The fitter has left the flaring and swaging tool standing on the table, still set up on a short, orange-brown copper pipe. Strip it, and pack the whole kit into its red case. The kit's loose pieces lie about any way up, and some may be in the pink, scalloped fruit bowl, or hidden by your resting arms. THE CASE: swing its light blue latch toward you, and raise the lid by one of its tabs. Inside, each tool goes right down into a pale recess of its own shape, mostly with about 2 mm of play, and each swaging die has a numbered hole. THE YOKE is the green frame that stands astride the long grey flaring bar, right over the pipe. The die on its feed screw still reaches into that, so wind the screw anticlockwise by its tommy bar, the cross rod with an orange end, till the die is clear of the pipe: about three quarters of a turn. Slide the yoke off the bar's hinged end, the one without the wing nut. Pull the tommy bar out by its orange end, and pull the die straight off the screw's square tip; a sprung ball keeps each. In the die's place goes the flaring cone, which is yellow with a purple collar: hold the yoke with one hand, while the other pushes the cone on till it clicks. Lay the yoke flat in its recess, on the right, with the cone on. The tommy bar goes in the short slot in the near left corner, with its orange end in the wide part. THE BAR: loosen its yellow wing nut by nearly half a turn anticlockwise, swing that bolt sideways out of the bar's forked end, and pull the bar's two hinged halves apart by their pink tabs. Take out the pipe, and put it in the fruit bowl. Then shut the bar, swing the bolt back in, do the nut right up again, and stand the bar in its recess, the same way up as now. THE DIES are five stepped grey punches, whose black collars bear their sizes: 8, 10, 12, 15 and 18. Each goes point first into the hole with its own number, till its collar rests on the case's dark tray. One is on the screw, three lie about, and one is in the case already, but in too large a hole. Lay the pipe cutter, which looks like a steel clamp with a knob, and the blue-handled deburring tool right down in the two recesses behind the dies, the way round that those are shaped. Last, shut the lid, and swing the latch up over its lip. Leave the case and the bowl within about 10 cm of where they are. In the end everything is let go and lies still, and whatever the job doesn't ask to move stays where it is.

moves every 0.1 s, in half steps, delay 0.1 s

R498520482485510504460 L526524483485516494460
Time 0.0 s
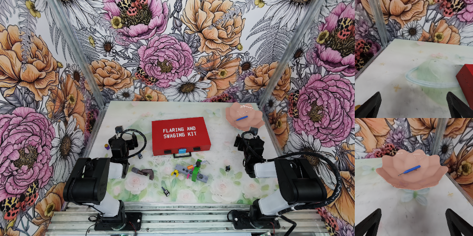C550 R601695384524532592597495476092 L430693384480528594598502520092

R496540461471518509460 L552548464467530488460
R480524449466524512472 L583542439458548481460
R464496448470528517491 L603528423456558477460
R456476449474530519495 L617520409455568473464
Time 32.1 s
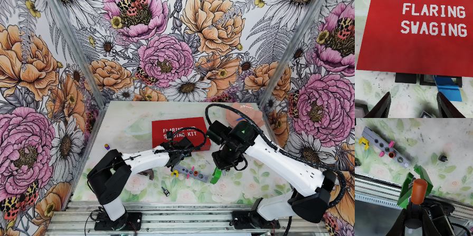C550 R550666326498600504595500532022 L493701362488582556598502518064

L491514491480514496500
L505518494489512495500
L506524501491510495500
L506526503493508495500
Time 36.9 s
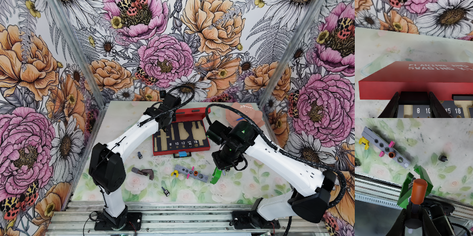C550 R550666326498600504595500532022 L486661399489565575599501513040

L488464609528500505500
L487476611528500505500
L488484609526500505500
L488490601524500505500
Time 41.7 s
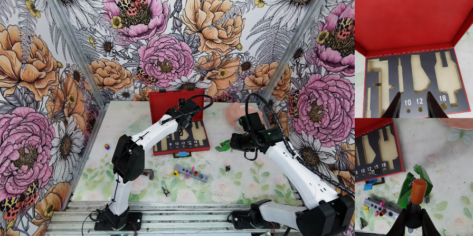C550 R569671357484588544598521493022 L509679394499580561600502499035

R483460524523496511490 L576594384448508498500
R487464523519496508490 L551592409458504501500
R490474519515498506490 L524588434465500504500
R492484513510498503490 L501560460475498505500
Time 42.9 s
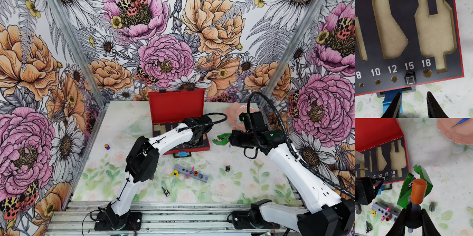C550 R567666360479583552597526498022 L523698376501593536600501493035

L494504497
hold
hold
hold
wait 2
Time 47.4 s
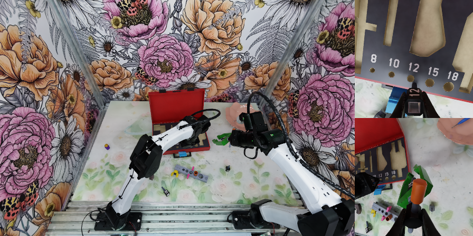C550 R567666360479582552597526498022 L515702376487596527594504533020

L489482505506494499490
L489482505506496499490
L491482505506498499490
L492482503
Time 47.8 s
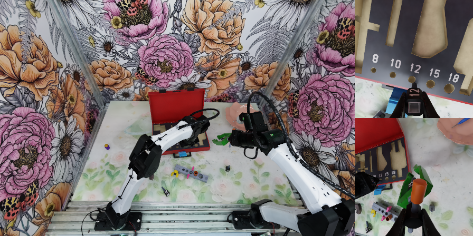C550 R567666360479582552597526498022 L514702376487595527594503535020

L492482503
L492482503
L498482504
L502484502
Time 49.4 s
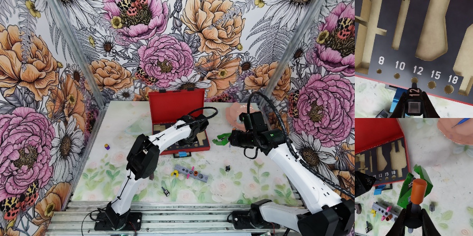C550 R567666360479582552597526498022 L512700377487595530593501537020

L500510502
L500510500
L500512500
L500512500
L500512500
L500512498
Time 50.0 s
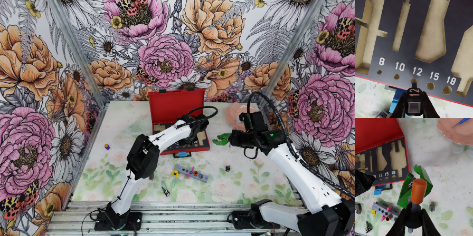C550 R567666360479582552597526498022 L512699377487594531593501538020

L500512498
L498512496
L498508498
hold
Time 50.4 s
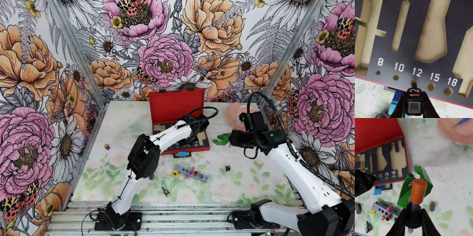C550 R567666360479582552597526498022 L513701377486594530593502538020

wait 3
L496504498
L496508498
L496512498
L496516498
L498516500
L500516500
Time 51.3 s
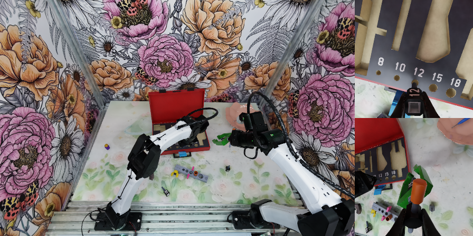C550 R567666360479582552597526498022 L512702377485594529593503538020

L502516502
L502512502
L502508502
L500508500
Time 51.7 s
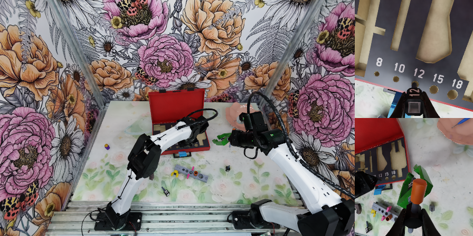C550 R567666360479582552597526498022 L512703377485594530593503538020

L500508500
L500508500
L500506500
L500506500
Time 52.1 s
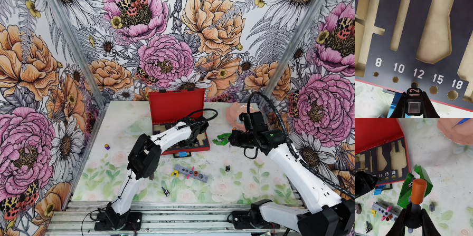C550 R567666360479582552597526498022 L512704377485594530593502538020

hold
hold
hold
hold
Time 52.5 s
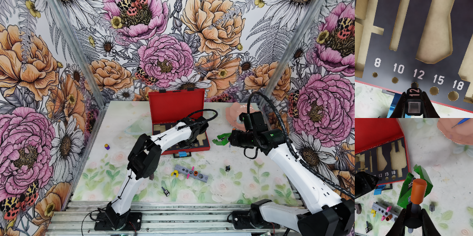C550 R567666360479582552597526498022 L512704377485594530593502538020

L498504500
L498510500
L500516500
L500518502
L500518502
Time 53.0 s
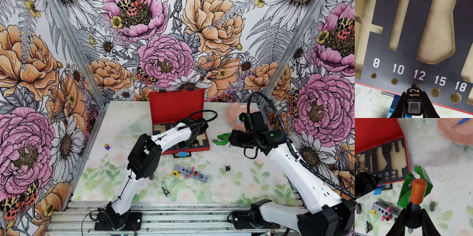C550 R567666360479582552597526498022 L512706377485594530593502538020

L502520502
L500520502
L500522500
L500518500
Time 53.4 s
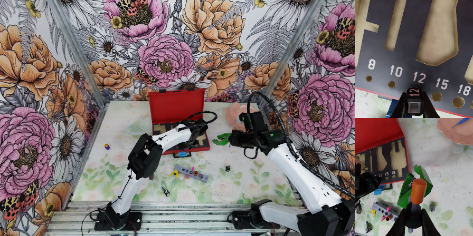C550 R567666360479582552597526498022 L512708377486594530593502538020

L500512500
L498506500
hold
hold
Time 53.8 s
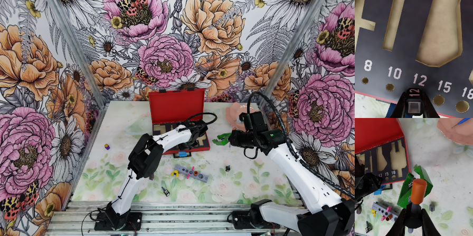C550 R567666360479582552597526498022 L512710377486594530593502538020

hold
hold
R499496492500482482490 L500500500500500502514
R500494484502464464490 L498500500500500502512
R488478479506440444490 L494500495498500504510
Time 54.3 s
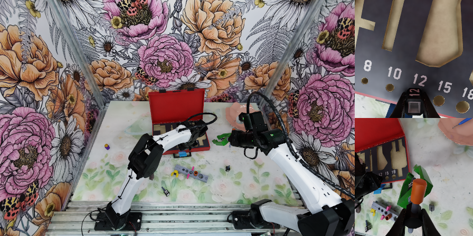C550 R567665360479583552597523502022 L512710377486594530593502538026

R482470478510424431490 L491500491495500506500
R470464480512420431490 L502482486494506501500
R464462482514420433490 L512464483490512499500
R483482488508446451490 L539412494496534479540
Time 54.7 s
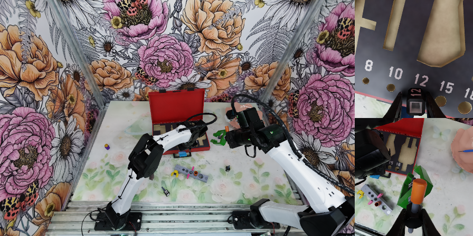C550 R560657357481583553592496539022 L512710376485594529593504537031

R501502494502470466490 L567366510505556460540
R516518500497490477490 L573360510512580449531
R518522502496498483490 L577352513523594438512
R514518504497500488490 L569376510533604437507
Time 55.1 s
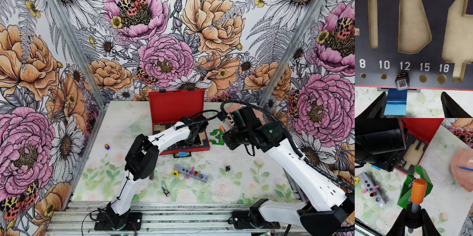C550 R557654355482583553581482556022 L518699376503596529599493513078

R511516505497502490490 L568408506539608440500
R510516503497502492490 L572432502549610443500
R506514501496502496490 L578434501557612442500
R504510498 L578422507567610439500
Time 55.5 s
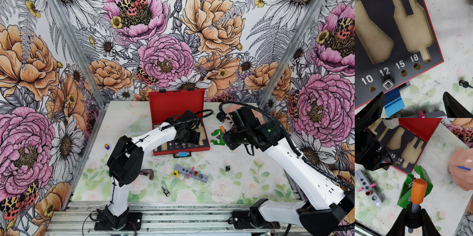C550 R558655356485584552580479556022 L522694375538588528590472466081

R502508498 L577406513578606436500
R502508498 L573400514588602437500
R502504498 L568400508596598438500
L564402501604592439500
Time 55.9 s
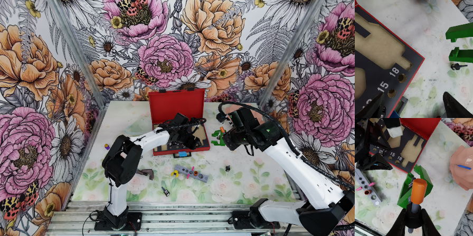C550 R558656355486585551580479556022 L528695375567571522557469424081

L559406499607588442500
L555416496609584444500
L551430494611580446500
L547454493606570452500
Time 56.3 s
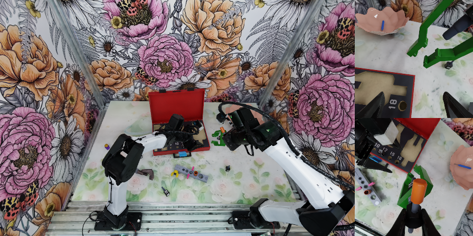C550 R559656355486585551580479556022 L535689376588545516518499402081

L543468493599564457500
L555468490583552463500
L566464487566544467500
L553448490549532473500
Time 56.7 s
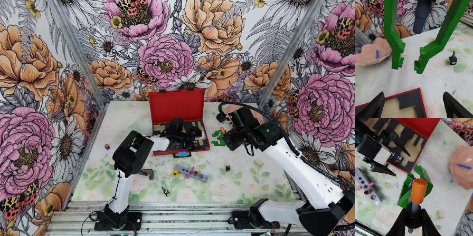C550 R559656355486585551580479556022 L542694377596529505495533406081

L538440488537524478500
L517444488524518483500
L509452493518512484500
L509454495516512486500
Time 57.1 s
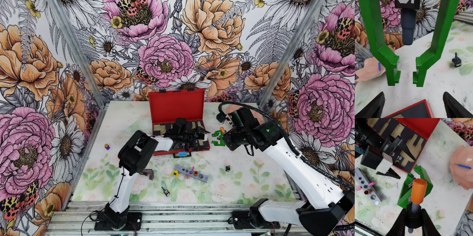C550 R559656355486585551580479556022 L546692376597524501490545411081

L509456495514512487500
L506464497511510489500
L504474496507506493500
L500488496
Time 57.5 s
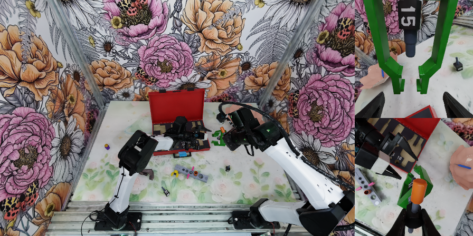C550 R559656355486585551580479556022 L548688376598519498489550414081

L500494498
hold
hold
hold
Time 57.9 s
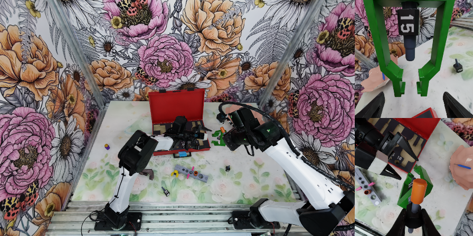C550 R559656355486585552580479556022 L548687375598518497488551415081

L510500501
L520500502500498500500
L526502505
L528506505500496498500
L525518507498494500500
L519526508496494502500
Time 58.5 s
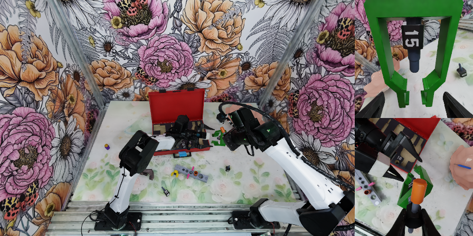C550 R559656355486585552580479556022 L551684375599516497489554416081

L519526510494494503500
L521520510496494502500
L519518508496494502500
L515522508496494502500
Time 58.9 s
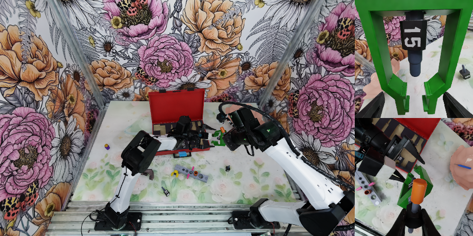C550 R559656355486585551580479556022 L553685375599515497490554416081

L509522507496494504500
L505522509496494504500
L505520509496496504500
L505520507496496504500
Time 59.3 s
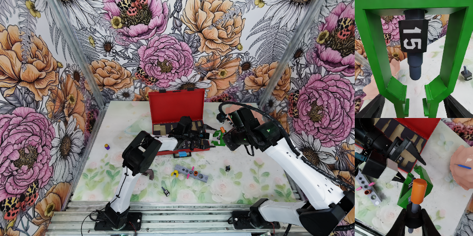C550 R559656355486585551580479556022 L554685375599515498490554416082

L504518504496496504500
L502514502
L500510500
L500506500
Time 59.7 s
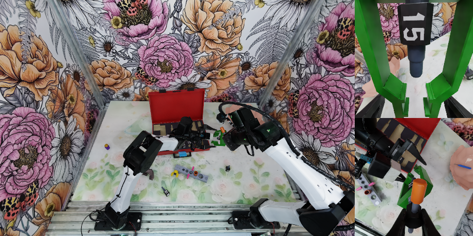C550 R559656355486585551580479556022 L555687376599516500491553416082

L500506498
L498504498
L500504498
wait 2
L498502498498502500460
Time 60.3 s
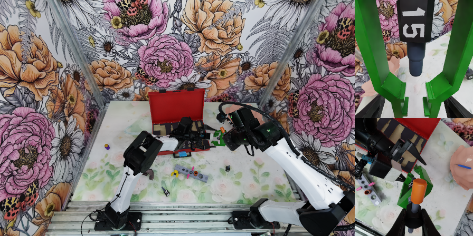C550 R559656355486585551580479556022 L555687376599517500491552415082

L500502498500502500460
L500502498500502500460
L498500500500500498460
L500500500500500498460
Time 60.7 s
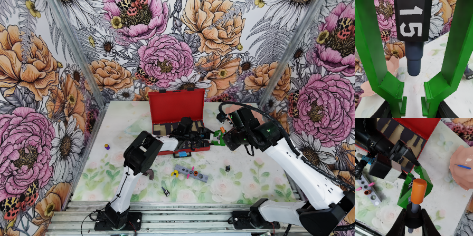C550 R559656355486584552580479556022 L555688376599517500491552415052

L500500500500500498460
hold
hold
hold
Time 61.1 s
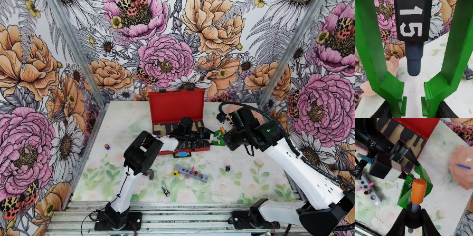C550 R559656355486585552580479556022 L555688376599516500491552415052

hold
R500500500500500500518
R500500500500500500518
R500502500498500498513
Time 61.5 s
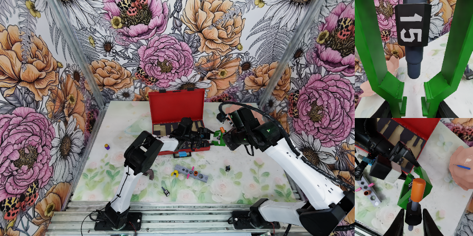C550 R558655356486584553581479555032 L555689376599517500491551414052

R503510494494500495500 L500482500
R503512494493500495500 L502470502506502497490
R505512494493500495500 L502472502506502497490
R507514491491500495500 L502472502506502497490
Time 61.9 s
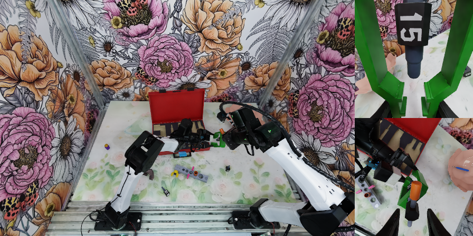C550 R558654356485583554581479555039 L555692376598518499490549413052

R508516487489500493500 L502470500507502495490
R513502475489500493500 L502470500507502495490
R518486464489502493500 L504472500507502495490
R499448458493500507500 L504470500509502495490
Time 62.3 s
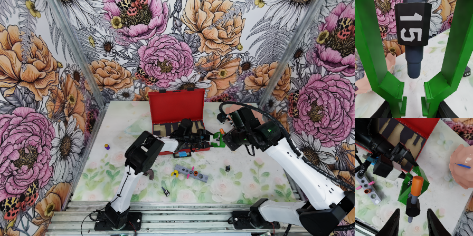C550 R559655354487585551580479556039 L555692376598518499490549413052

R479420455498498522500 L502470500511502495490
R467434472492508549540 L485458508521500490490
R463468490480518570540 L470450519532500487490
R463510506466526585534 L442428534552496482490
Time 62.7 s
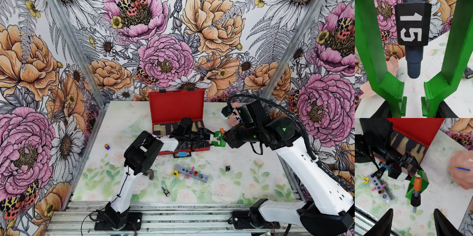C550 R557643351476582552584490554068 L555687376599516499490555417052

R453524523461528596514 L416414549567492477490
R442528530458524602507 L395434558577488475490
R438520535460520606500 L387456560583486475490
R437512537460516608500 L391516560569486482490
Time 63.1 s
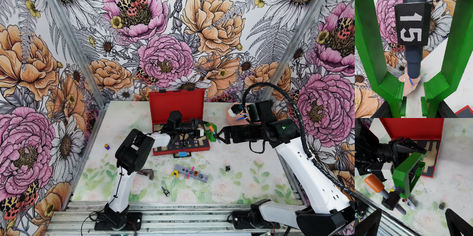C550 R555649355452576543587537533092 L542673385600502506502580440052

R437508539458510608500 L398562561553484490490
R439508539454504605500 L437574541531488495490
R441512542450496603500 L469580521508492501490
R445522542445490594500 L493566505496494502490
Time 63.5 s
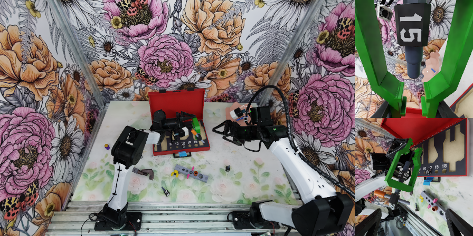C550 R549656361424554535560580508092 L527671393599491511512594469052

R451524541446486588500 L504552500490496503490
R454524535451484573500 L504556504485494504490
R458526529457484560500 L501562508481494504490
R448516514469484543500 L501558510481494504490
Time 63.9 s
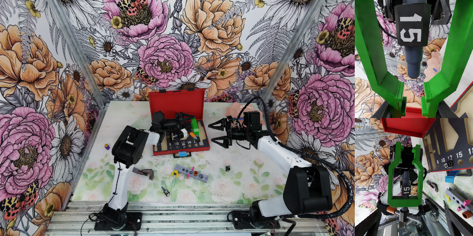C550 R543665369407529521525594478092 L526672392599490509512595473052

R439516501479484530500 L501546510483494504490
R451502490490486519500 L499522508490494501490
R471496491497488512500 L499500506494496499490
R491496493501494506500 L500494504
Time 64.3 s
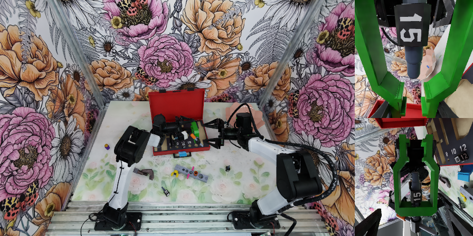C550 R536668371403518514513593466092 L526679393599493512511594467052

R497502494500496504500 L500496500
R499506494 L500496498
R499506492 L500496498
R499510492 L500496498
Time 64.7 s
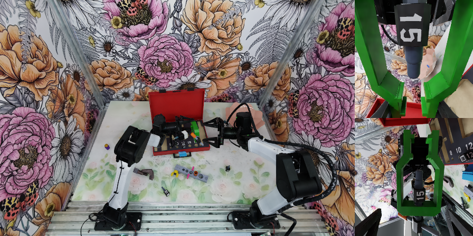C550 R535667371402516513511594467092 L526679394599493514511593465052

R499510494 L500496498
R498508498 L500496498
L500496498
L500496498
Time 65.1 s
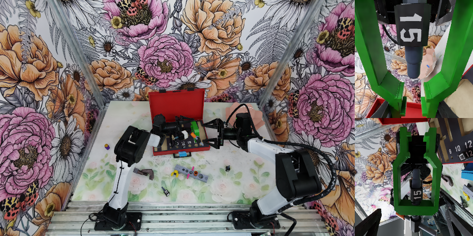C550 R535668370402516512511594467092 L526679394599493514512593465052

L500496498
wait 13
R488504501
R478506501
R473508505
